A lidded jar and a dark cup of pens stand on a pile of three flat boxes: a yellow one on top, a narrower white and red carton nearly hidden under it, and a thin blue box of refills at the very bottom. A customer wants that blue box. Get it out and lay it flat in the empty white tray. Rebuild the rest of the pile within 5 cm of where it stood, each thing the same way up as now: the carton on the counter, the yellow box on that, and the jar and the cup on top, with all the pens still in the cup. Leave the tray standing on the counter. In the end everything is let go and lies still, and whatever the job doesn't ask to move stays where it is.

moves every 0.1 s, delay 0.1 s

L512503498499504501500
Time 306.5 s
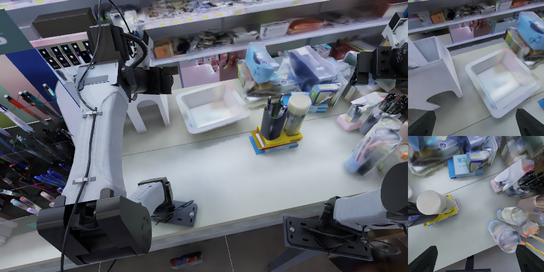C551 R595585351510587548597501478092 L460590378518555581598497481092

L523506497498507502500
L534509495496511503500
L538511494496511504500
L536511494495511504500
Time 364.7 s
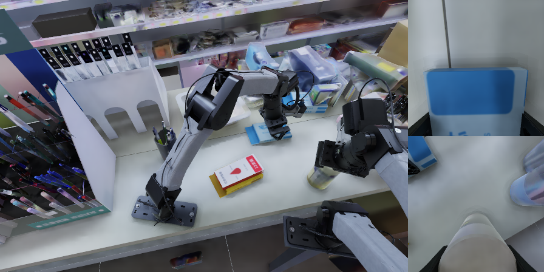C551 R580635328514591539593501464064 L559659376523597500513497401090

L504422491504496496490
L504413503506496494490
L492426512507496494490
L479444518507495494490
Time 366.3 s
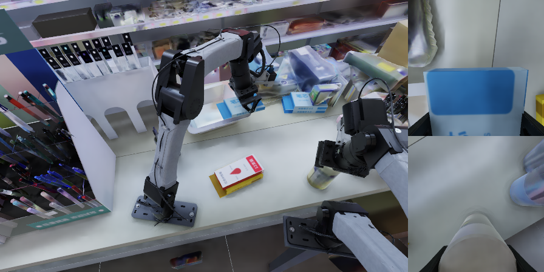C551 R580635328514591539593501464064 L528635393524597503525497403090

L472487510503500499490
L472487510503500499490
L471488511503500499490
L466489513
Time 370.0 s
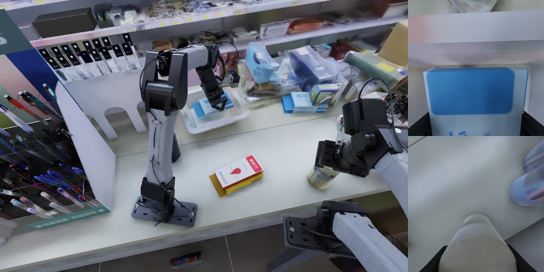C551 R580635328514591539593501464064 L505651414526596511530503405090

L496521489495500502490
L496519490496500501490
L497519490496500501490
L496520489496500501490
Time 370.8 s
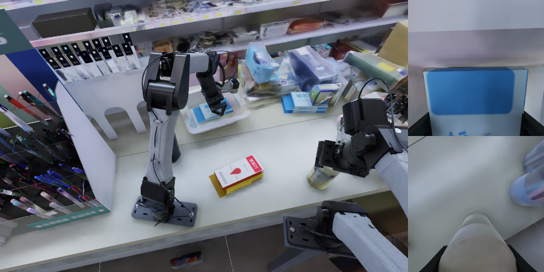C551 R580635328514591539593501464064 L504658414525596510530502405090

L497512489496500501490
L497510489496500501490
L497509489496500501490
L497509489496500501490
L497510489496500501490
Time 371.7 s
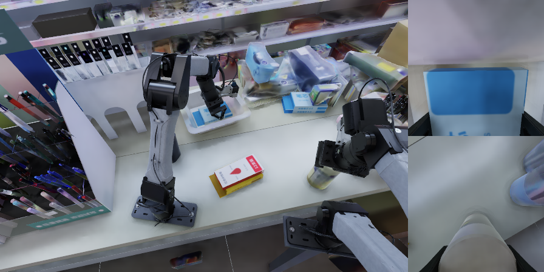C551 R580635328514591539593501464064 L503661411525597507530499405090

hold
hold
hold
L500499500500500500514
hold
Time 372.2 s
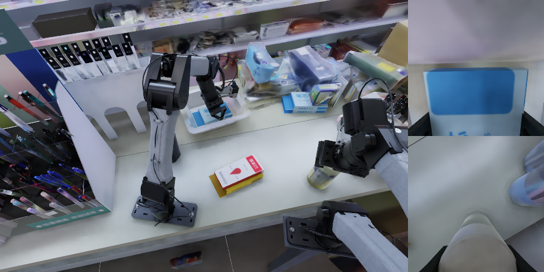C551 R580635328514591539593501464064 L503661411525597507530499405090

hold
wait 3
L500496501
L499493503
L499490505
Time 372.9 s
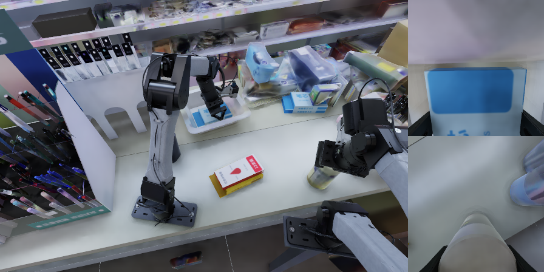C551 R580635328514591539593501464064 L503661411524597507530499405091

L500486508
L500484511
L500484512503500499500
L500480512503500499500
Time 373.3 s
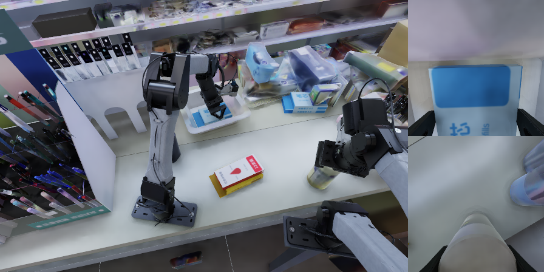C551 R580635328514591539593501464064 L503658411524597506530498405091

L499476512
L501462507503500500500
L503450503503500500500
L508445485504499499500
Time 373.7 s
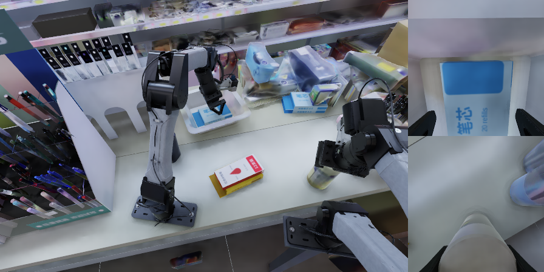C551 R580635328514591539593501464064 L502651410523597502531495405091

L514441471507499498500
L515452459506498498500
L516465454505498499500
L512482455503497500500
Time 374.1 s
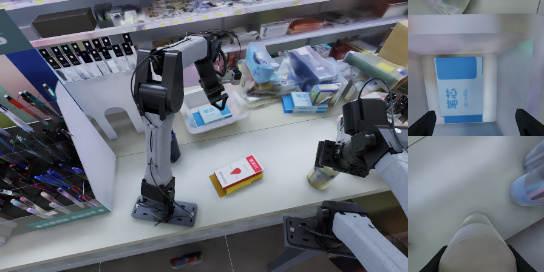C551 R580635328514591539593501464064 L505637399525597505530497405091

L507491472502496500500
L506492473503496501500
L507491470504495500500
L510491460504496500500
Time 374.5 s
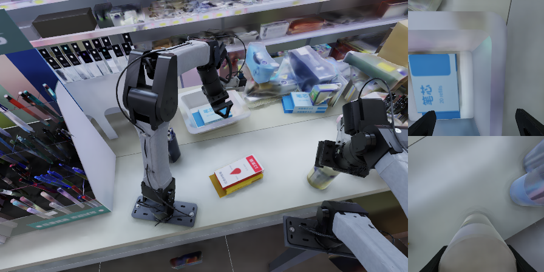C551 R580635328514591539593501464064 L507639387524597504531496405091

L508488474504496500500
L507489474504496500500
L506493470504495500500
L508494460503496500500
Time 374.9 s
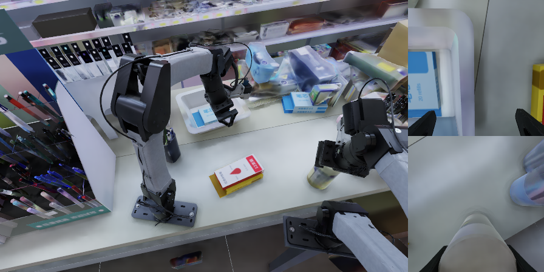C551 R580635328514591539593501464064 L510638378524597505532497405091

L507491474504496500500
L506491475504495499500
L506494471504495500500
L508495461503495500500
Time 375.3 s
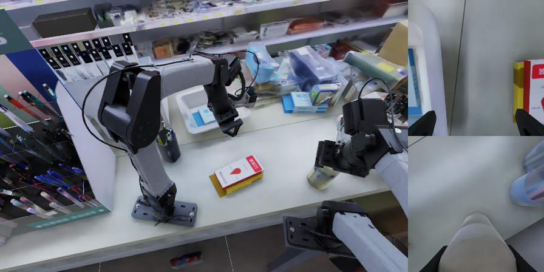C551 R580635328514591539593501464064 L512638365524597505533497406091

L507493476504495499500
L506494476504494499500
L506496472504494500500
L507496462503495500500
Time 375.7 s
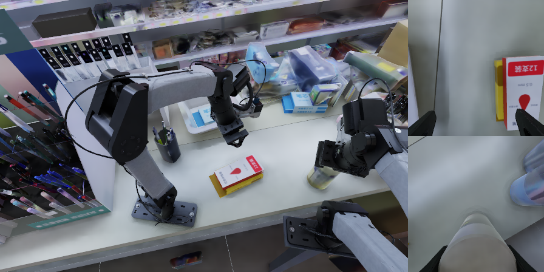C551 R580635328514591539593501464064 L515638354523597505533497406091

L508496464504494499500
L506498469504493499500
L505499475504493499500
L504499482504493499500
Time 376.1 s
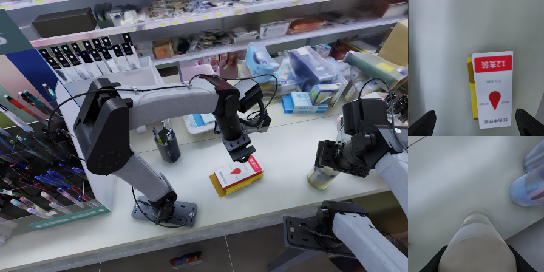C551 R580635328514591539593501464064 L517638340524597505534497406091

L502497491504494499500
L501500495504494499500
L501503497504495498500
L501504496503496499500
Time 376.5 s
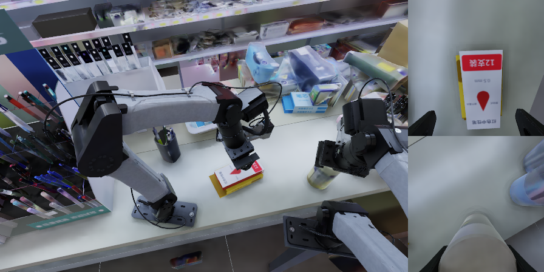C551 R580635328514591539593501464064 L518640337524597506537497407091

L501503496503497499500
L502502497504498498500
L501503497504498499500
L501503497504498499500
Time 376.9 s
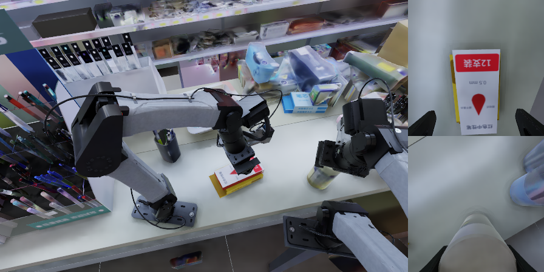C551 R580635328514591539593501464064 L518643335523597506537497407091

L501501499504498499500
L501499501504498499500
L501497502504498498500
L501496502504498498500
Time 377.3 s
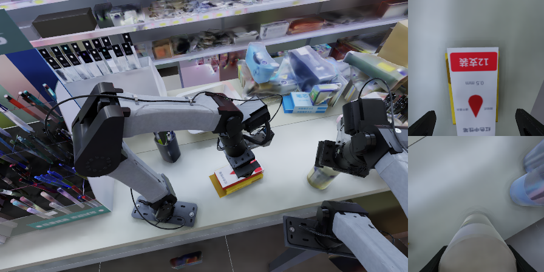C551 R580635328514591539593501464064 L519644334523597507538497407091

L500496502504498499500
L501495502504498498500
L501496503503498499500
L500497502
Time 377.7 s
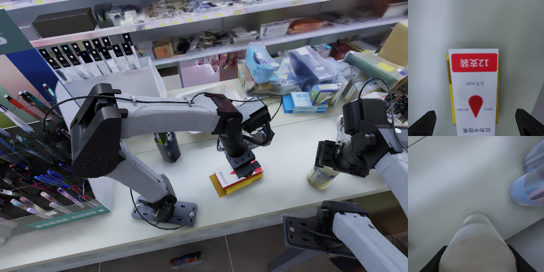C551 R580635328514591539593501464064 L519643334524597509539499408091

hold
hold
hold
hold
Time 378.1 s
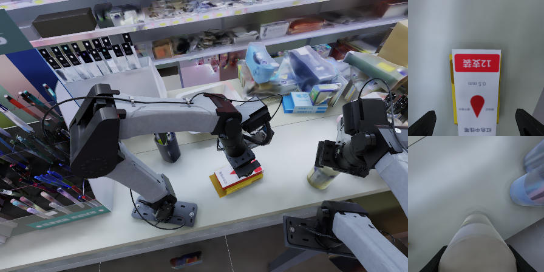C551 R580635328514591539593501464064 L519643335524597510540500408091

L500502500500501499494
L500505499500501499494
L500508499
L499511499
L499511498
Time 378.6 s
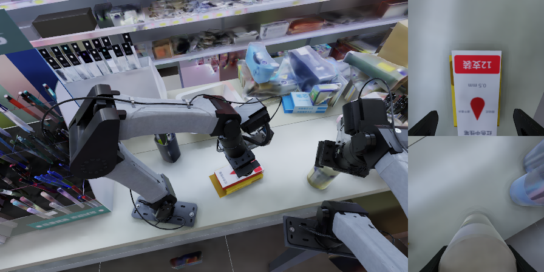C551 R580635328514591539593501464064 L519644335525596511540500408086

L499510498
L499511498
L499512498
L498514498
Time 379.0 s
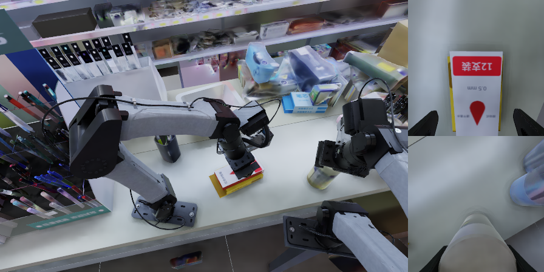C551 R580635328514591539593501464064 L519646335526596511540500408086

L498515498
L498515498498501502500
L498515498498501503500
L498516498498501503500
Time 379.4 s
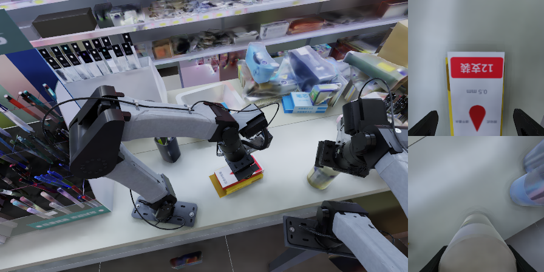C551 R580635328514591539593501464064 L519649335527596512540500408086

L498517498498501503500
L497517497498501503500
L497517497498501503500
L497517498498501503500
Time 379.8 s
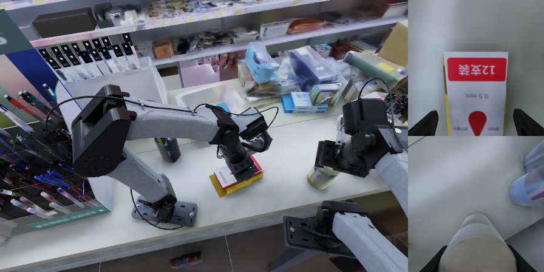C551 R580635328514591539593501464064 L519651335527596512540500408086

L497517498498501503500
L497514498498501503500
L497511497498501503500
L497508498498501502500
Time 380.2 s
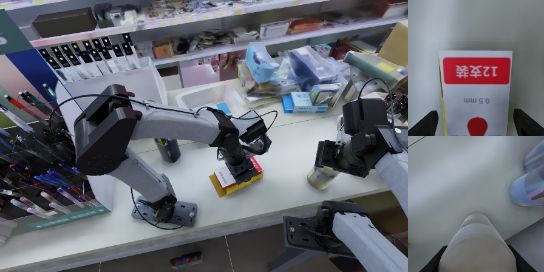C551 R580635328514591539593501464064 L519654335526596511540500408086

L498508498
L498508498
L498508498
L497507498
L498504499
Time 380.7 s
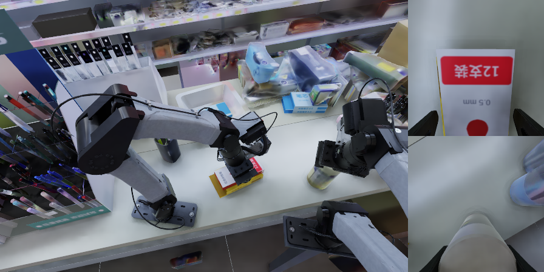C551 R580635328514591539593501464064 L519655334525596511540500408086

hold
hold
hold
L501500500500500500464
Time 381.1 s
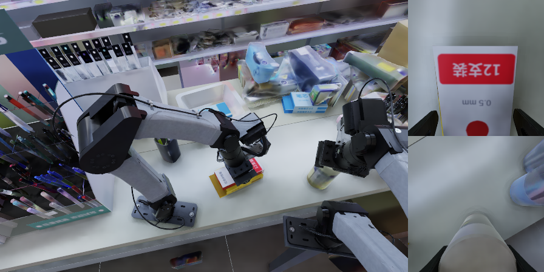C551 R580635328514591539593501464064 L518656334524596511539500408086

L501500499500500500464
L501500500500500500483
L500500500500500500486
L500500500500500500486
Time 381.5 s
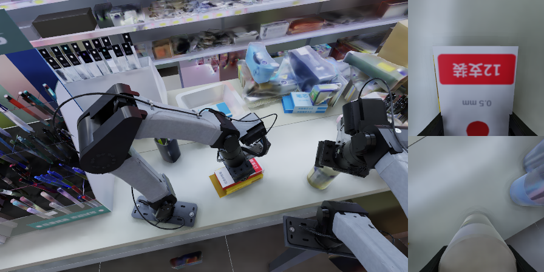C551 R580635328514591539593501464064 L519656334524596510539500408065

L500500500500500500486
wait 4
L501489501
L501479501
L514473512501501499490
L529471523502503497490
L535473528502503495490
L533482529501504497490
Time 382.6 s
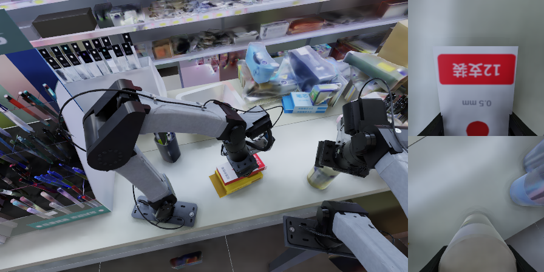C551 R580635328514591539593501464064 L524650338523597509538500407065

L532488529501505498490
L534491530501505498490
L535492531501505497490
L536492531501505497490
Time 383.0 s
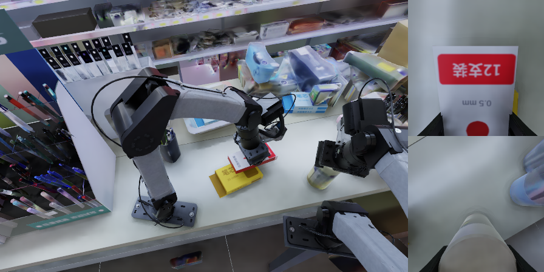C551 R580635328514591539593501464064 L533651347522597508534500406065

L535492531501505497490
L535492531501505497490
L535492532501505497490
L533492531501505497490
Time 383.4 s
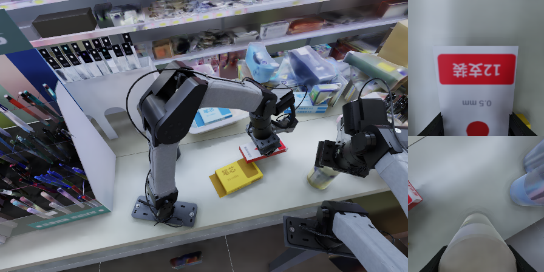C551 R580635328514591539593501464064 L544652356523597507530500404065

L533494530501505497490
L531495529501505497490
L529496526501504497490
L518494518501503498490
